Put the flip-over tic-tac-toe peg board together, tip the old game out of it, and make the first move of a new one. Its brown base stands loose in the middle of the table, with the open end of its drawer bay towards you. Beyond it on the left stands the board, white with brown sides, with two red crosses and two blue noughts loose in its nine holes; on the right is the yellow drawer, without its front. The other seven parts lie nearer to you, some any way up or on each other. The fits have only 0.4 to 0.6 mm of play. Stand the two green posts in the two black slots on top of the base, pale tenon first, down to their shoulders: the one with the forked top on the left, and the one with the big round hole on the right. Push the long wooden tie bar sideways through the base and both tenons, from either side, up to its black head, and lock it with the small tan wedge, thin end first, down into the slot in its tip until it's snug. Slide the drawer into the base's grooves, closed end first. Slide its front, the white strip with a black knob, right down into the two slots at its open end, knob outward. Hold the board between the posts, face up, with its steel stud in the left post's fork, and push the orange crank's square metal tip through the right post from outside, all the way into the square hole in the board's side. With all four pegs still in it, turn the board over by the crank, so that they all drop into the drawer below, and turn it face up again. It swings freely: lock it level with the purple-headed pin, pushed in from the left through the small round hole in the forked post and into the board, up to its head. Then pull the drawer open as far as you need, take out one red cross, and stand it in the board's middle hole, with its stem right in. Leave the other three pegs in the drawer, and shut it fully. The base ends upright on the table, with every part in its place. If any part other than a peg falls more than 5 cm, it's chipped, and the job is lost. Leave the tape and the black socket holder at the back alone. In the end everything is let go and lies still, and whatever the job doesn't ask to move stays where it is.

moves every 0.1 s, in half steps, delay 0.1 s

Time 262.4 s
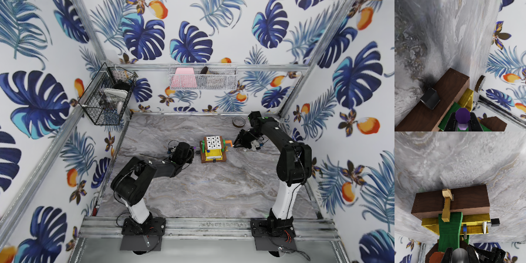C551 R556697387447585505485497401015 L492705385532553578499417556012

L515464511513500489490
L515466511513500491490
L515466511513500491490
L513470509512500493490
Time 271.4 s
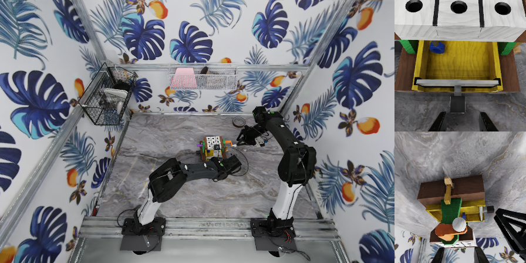C551 R559688386447585505486497401029 L524709365495571570599496511033

L486500501501500510500
L486500501501500510500
L488500501501500508500
L490502501502500506500
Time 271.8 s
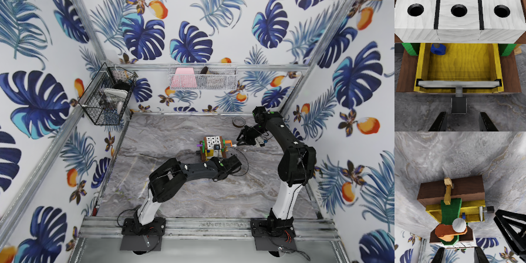C551 R559688386447585505486497401029 L523709366494570571599498511033

L494502500
L496502500
L498502500
L498502500
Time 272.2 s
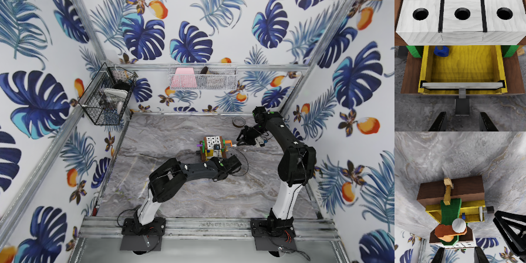C551 R559688386447585505486497401029 L522709366492570571599500511033

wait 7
L500508502
L501514508
L501520510
L501522512
L499520514
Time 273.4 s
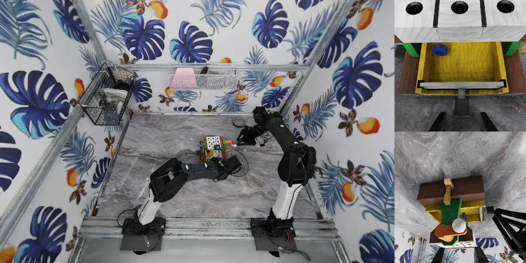C551 R559688386447585505486497401029 L523710366492570571599501510033

L499518514
L499516510
L499518508
L497518508
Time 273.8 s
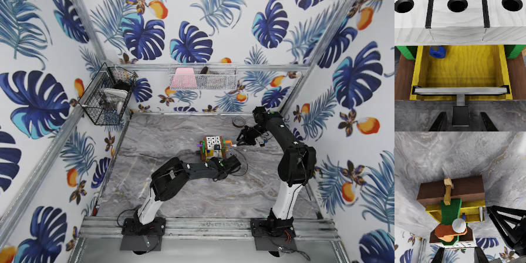C551 R559688386447585505486497401029 L523712368492569572599501510033

L498516506
L498512504
L500510502
L500508502
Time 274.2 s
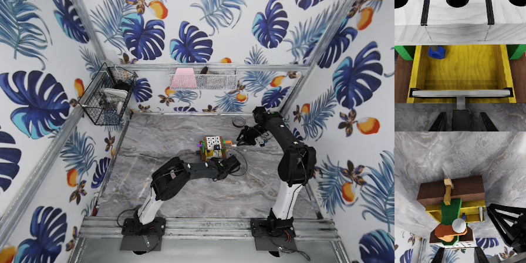C551 R559688386447585505486497401029 L523713368492569572599501510033

L500508502
L498508502
L498508500
L500506500
L502504498
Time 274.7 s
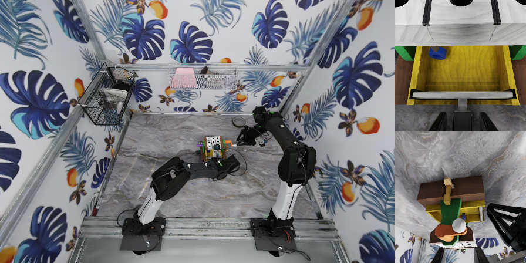C551 R559688386447585505486497401029 L522714369492569572599501511033

hold
hold
hold
hold
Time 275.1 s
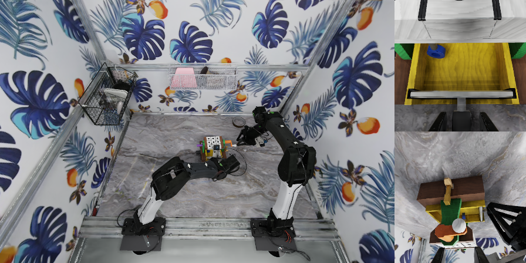C551 R559688386447585505486497401029 L522714369493570571599500510033

hold
L500500500500500500473
L500500500500500500473
L500500500500500500487
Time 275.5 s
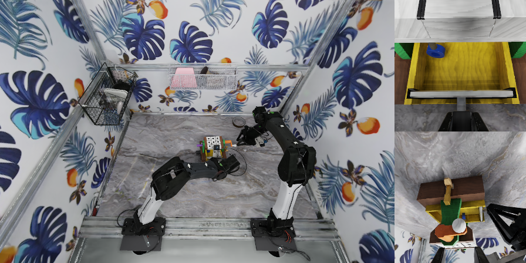C551 R559688386447585505486497401029 L522714369493570571599500510018

L500498500500500500491
L500498500500500500491
L500498500500500500491
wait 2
L500500496
L503500492
L503500482
L502500470
L501502456
L502502440
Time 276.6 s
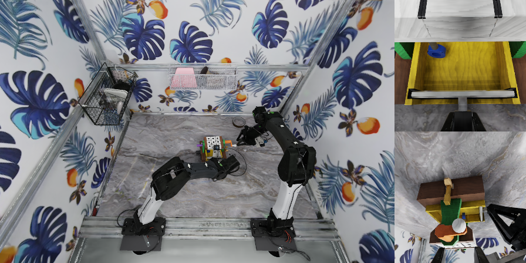C551 R559688386447585505486497401029 L522714369492569572599500510016

L505500424
L505500414494500500490
L503500424492502499490
L502500430490502499490
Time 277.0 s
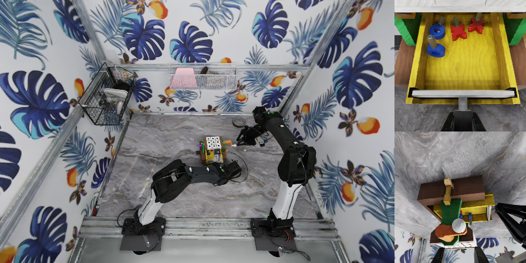C551 R559688386447585505486497401029 L523714363491567574599500512016

L500500434490504499490
L500500436490504499490
L500500444490504499490
L499500448490502499490
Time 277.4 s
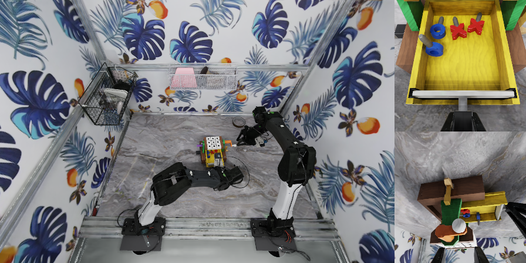C551 R559688386447585505486497401029 L524714358491566574599500512016

L499500450488502499490
L499500448488502499490
L499500448488504499490
L499500448488504499490
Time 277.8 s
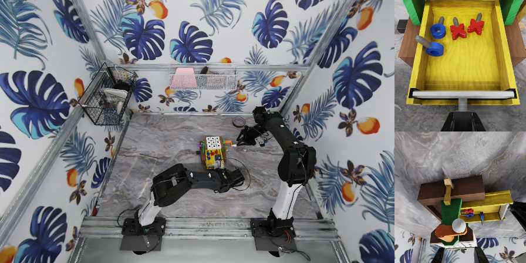C551 R559688386447585505486497401029 L524714355491566575599500512016

L497502448488504499490
L499500454488504499490
L497502458488504501490
L498502462488504501490
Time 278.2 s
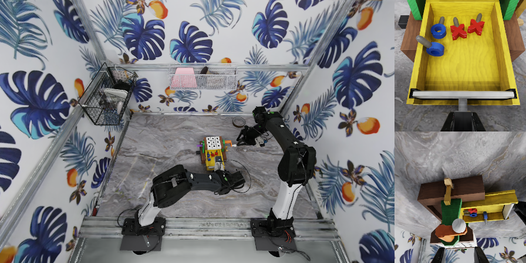C551 R559688386447585505486497401029 L524714353491566575599499513016

L498502462488504501490
L498502462488504501490
L498502462488504501490
L496502466490504501490
L497502478492504501490
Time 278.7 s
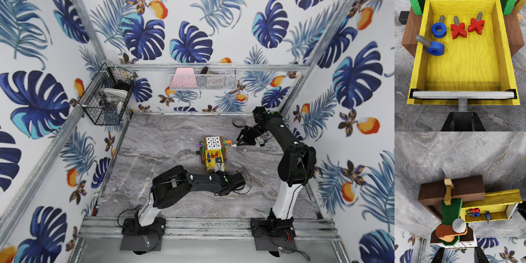C551 R559688386447585505486497401029 L524714351491567573599499512016

L497502486494504502490
L497502488494502502490
L497502492
L498502496
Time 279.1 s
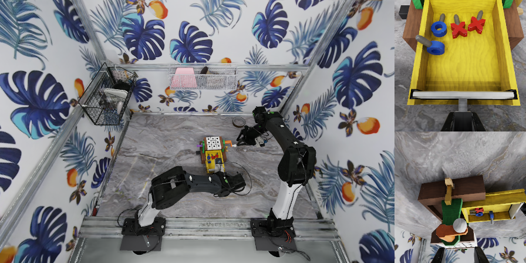C551 R559688386447585505486497401029 L524714349492569572599500511016

hold
hold
L500502500500500500507
L502500500
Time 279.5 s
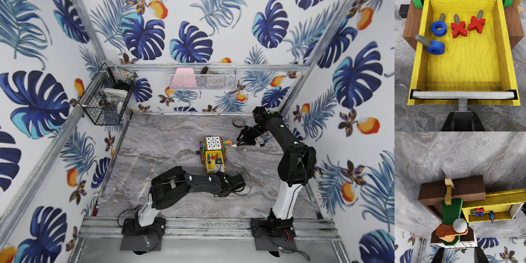C551 R559688386447585505486497401029 L524714349492569572599500511016

L502500500500500500516
L502500500500500500515
L502496506504498500510
L500486526512494497500
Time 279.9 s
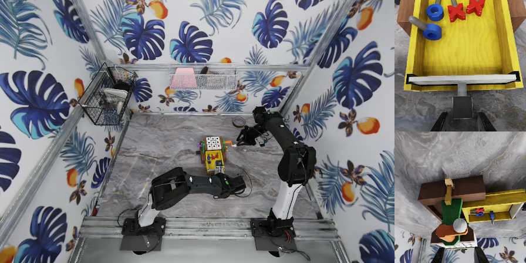C551 R559688386447585505486497401029 L524716345493574567600502508030

L500480536514492495500
L504480532516494495500
L502480530516494497500
L502482526514496497500
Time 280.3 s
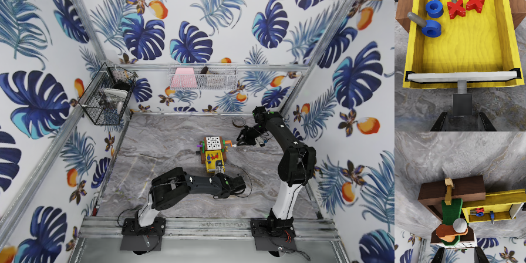C551 R559688386447585505486497401029 L524716345493574567600501509031

L503482516510496499500
L504482506506498498500
L504474492
L505462484
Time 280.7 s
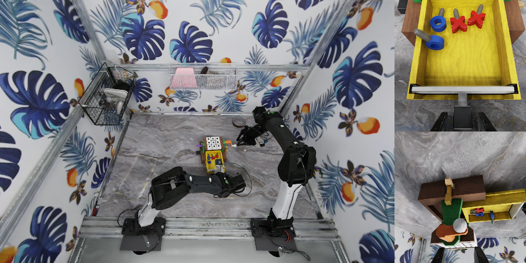C551 R559688386447585505486497401029 L524714348492570571599500511031

L505442484500498500500
L505424486500496500500
L501420516500490498500
L491428544500482500500
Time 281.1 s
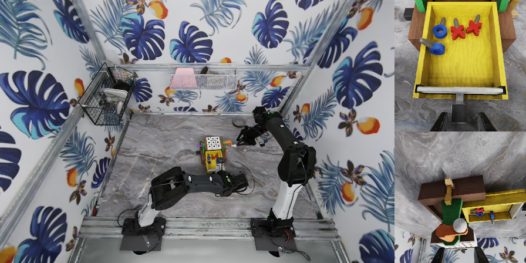C551 R559688386447585505486497401029 L525708347491570571599500513031

L485454539500486502500
L479488553498482506500
L477524551495484510500
L487534553493486510500
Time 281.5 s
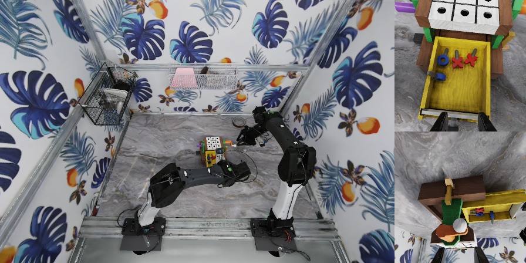C551 R559688386447585505486497401029 L525699356488569571598495521031

L487532541496490508500
L492532530496492508493
L499530520496496506493
L503532520496498504500
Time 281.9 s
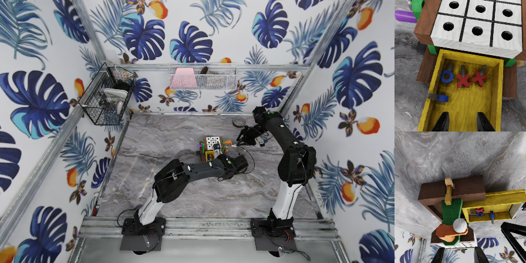C551 R559688386447585505486497401029 L523703363482569570596497528026

L499532518496498504500
L499528518496498504500
L503528514
L505526510496500504500
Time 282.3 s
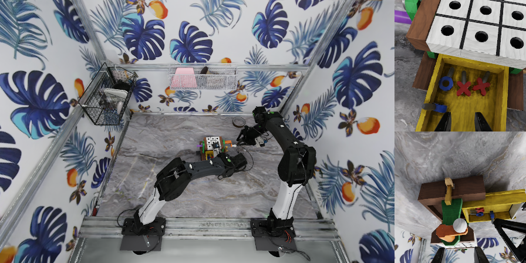C551 R559688386447585505486497401029 L522705366479569569595497531024

L506526506
L506526506
L506526506
L506524504
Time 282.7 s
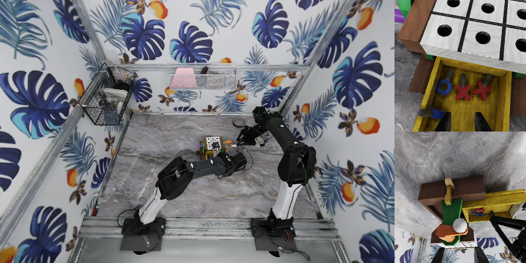C551 R559688386447585505486497401029 L522707368479569569595498532024

L506522502
L504520498
L504518498
L504518498
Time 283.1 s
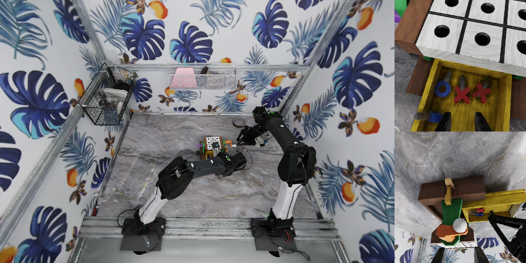C551 R559688386447585505486497401029 L523707368479569569595497532024

L504518498
L504516498
L504510498
L504504498
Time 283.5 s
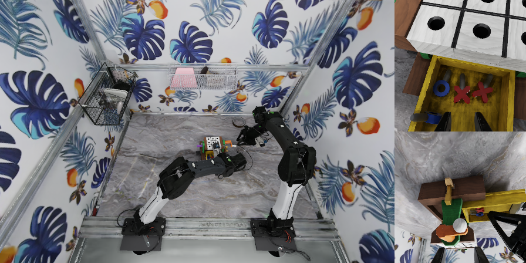C551 R559688386447585505486497401029 L523709368478569568595499531024

hold
L502502496
L500504496
L498502496
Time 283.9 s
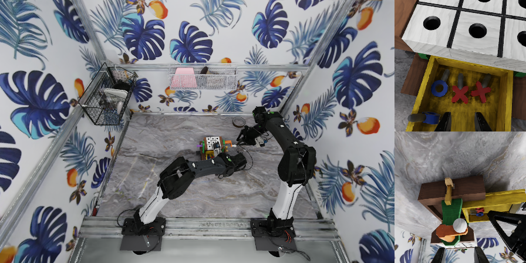C551 R559688386447585505486497401029 L523709369478570568595499531024

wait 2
L498502500
L498504504
L496508506
L493512510502498500500
L493514510
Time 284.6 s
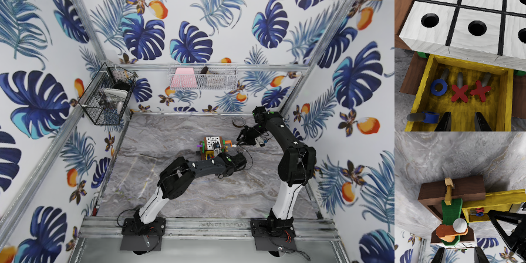C551 R559688386447585505486497401029 L523710369479570568595499531024

L493514510
L492516507
L492516503
L490516501
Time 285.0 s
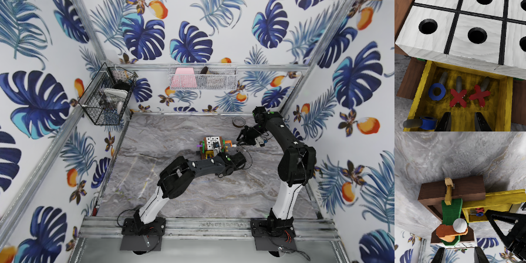C551 R559688386447585505486497401029 L523710370479570568595498531024

L492514501
L492514501
L492512501
L492512499
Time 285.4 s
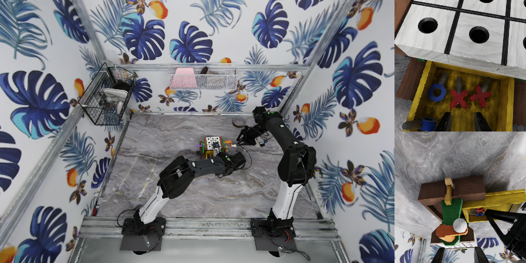C551 R559688386447585505486497401029 L523710370479570568595498531024

L494510500
L496506502
hold
hold
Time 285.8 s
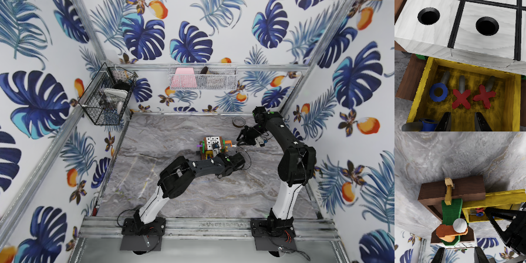C551 R559688386447585505486497401029 L522712370479570568595499531024

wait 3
L498500502
L500504502
L498508506
L496510508
L495510512
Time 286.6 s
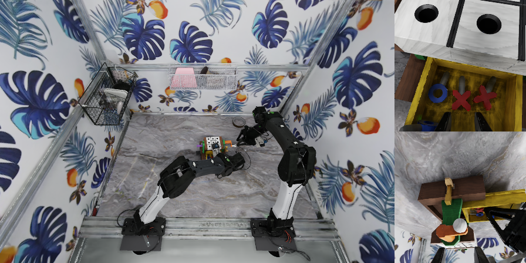C551 R559688386447585505486497401029 L522713370478570568595499531024

L495508514
L499504512
L499502508
L502500504
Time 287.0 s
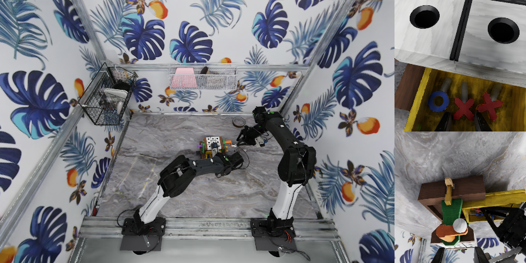C551 R559688386447585505486497401029 L521714372478570568595499532024

hold
hold
hold
L500500502500500502484
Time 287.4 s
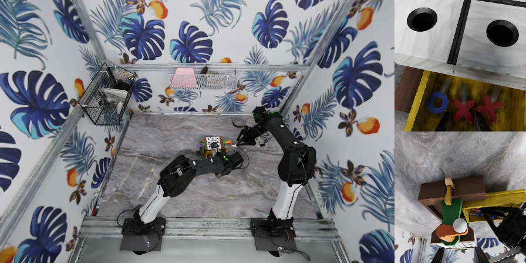C551 R559688386447585505486497401030 L521714372478570568595499532024

L500500502500500500484
L500498502500500500490
L502498502500500500490
L502498502500500500490
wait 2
L502494498
L500492496
L503484490
L503476484
L505470480
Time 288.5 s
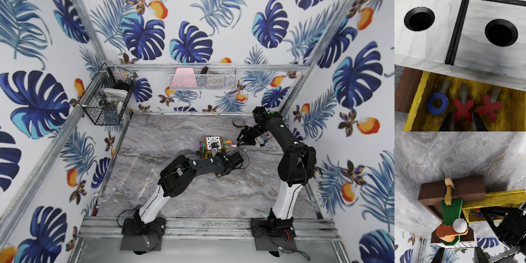C551 R559688386447585505486497401030 L521714372478570568595500531019

L507462478
L509460481
L511460481502500494490
L509466485502498494490
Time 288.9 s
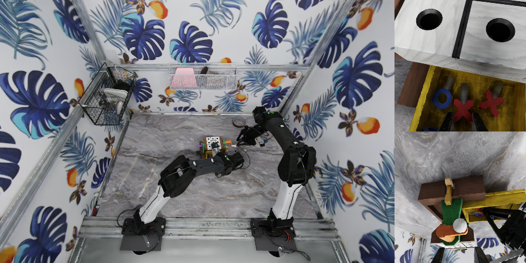C551 R559688386447585505486497401030 L521713371476570567595503531019

L509466491504498494490
L508466493504498492490
L509468491504500494490
L509470491504500494490
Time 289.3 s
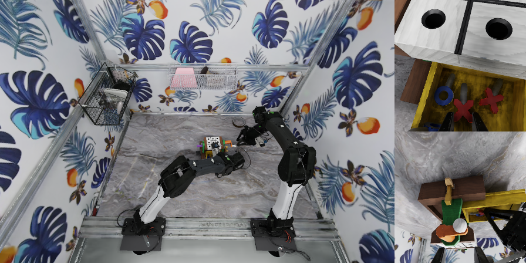C551 R559688386447585505486497401030 L521713370475570567595503532019

L508470493504500494490
L506470498504500494490
L504472502504500494490
L502480504504500496490
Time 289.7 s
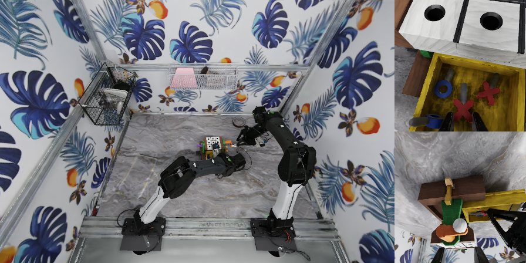C551 R559688386447585505486497401030 L522711369476570567595502532019

L500490502
hold
L500506500
L500506500
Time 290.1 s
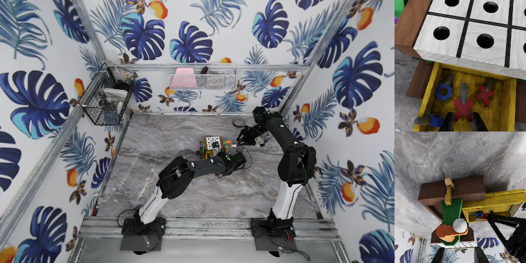C551 R559688386447585505486497401030 L522708369477569568595499532019

L500506500
L500506500
L500506500
L500506500
L500506500
L500506500
L500506500
L494496494
L491484485498504504490
L482466473495512514490
L472446462493520522490
L470438462490530529490
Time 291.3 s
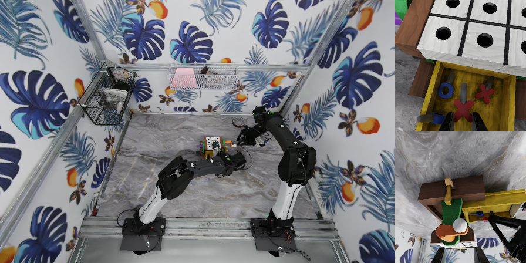C551 R559688386447585505486497401030 L521706368478570568595501530019

L468440468490534537490
L469456476487538543490
L471470480485540547490
L475476486485542547490
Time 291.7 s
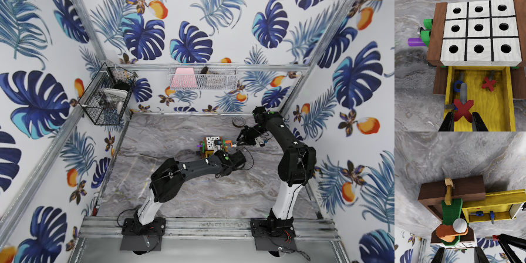C551 R559688386447585505486497401030 L518697365479569569598515515019

L479472489485542547490
L480470493487542545490
L482468495487542543490
L486466499487542543490
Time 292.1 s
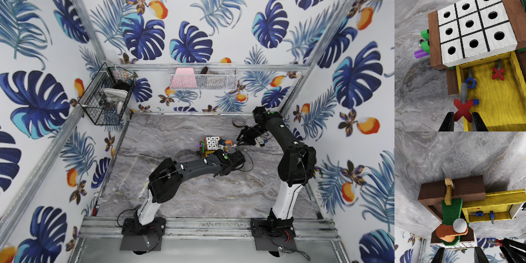C551 R559688386447585505486497401030 L516694364478569569593536494019

L488464501487542541490
L492464505487542541490
L492462505487542539490
L491462509487542539490
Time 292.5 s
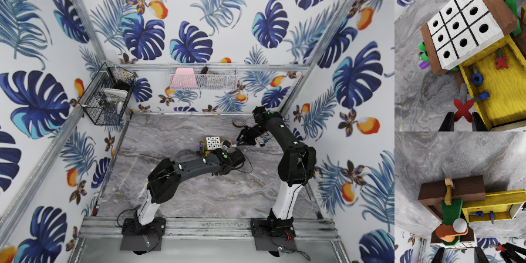C551 R559688386447585505486497401030 L515691364478569569580553473019

L489464511488540537490
L489466513488540537490
L491466511488540537490
L493466512488542537490
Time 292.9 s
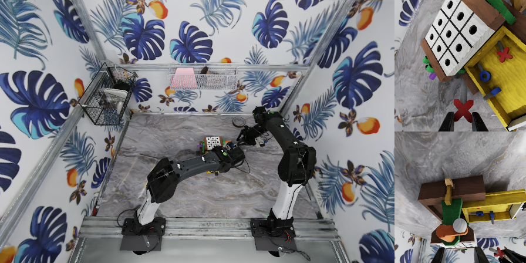C551 R559688386447585505486497401030 L514688366478569569562565455019

L495466512488542537490
L495468514488542537490
L495470514488540537490
L495472516488540537490
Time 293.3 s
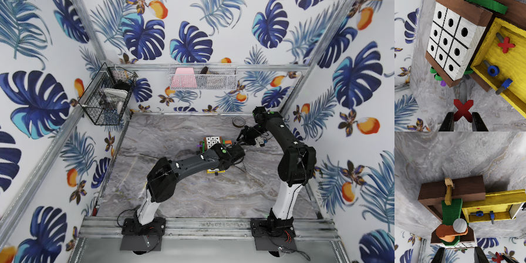C551 R559688386447585505486497401030 L514685368479569570538571441019

L495476516486540537490
L497480516485542539490
L497484516485542539490
L499490516485542539490
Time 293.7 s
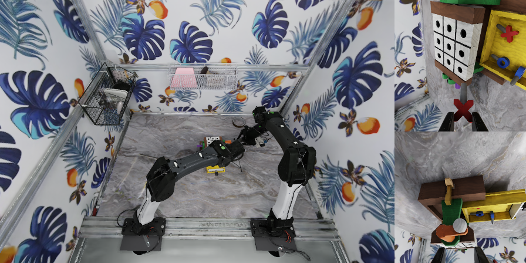C551 R559688386447585505486497401030 L514681370480568570513573433019

L501492516483542539490
L503494518483540539490
L505496520483540539490
L505508520481542541490
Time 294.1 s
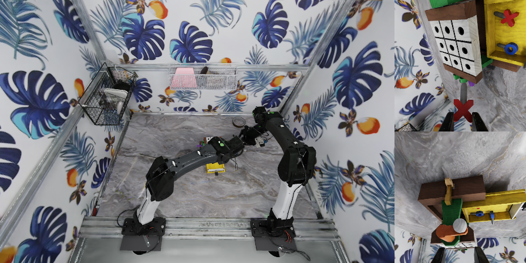C551 R559688386447585505486497401030 L514677373481568571486569429019

L505518518481542545490
L507522518479542545490
L509520521479542543490
L511518523481542543490
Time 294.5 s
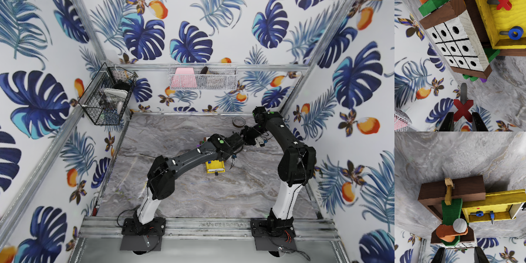C551 R559688386447585505486497401030 L515675376481568571459560431019

L509518523479542543490
L511520523479542543490
L511524523479542543490
L513528523479542543490
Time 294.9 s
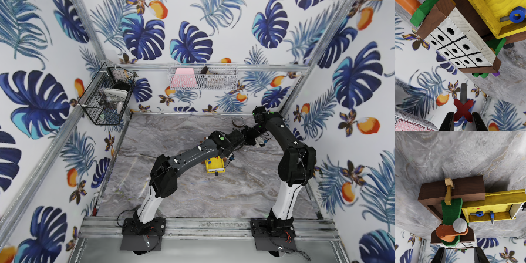C551 R559688386447585505486497401030 L516674379481568571436547438019

L514530525479542543490
L518532529477542543490
L518534531477542543490
L518538529480536537490
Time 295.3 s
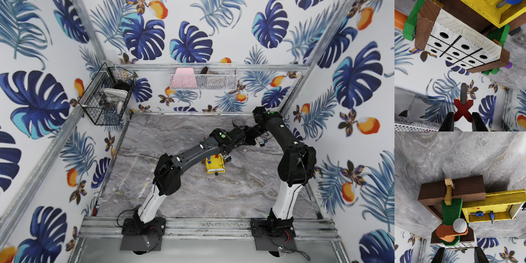C551 R559688386447585505486497401030 L519675384481568571418529450019

L517542523480530529490
L515542517483524523490
L515540515485518517490
L513538513485516513490
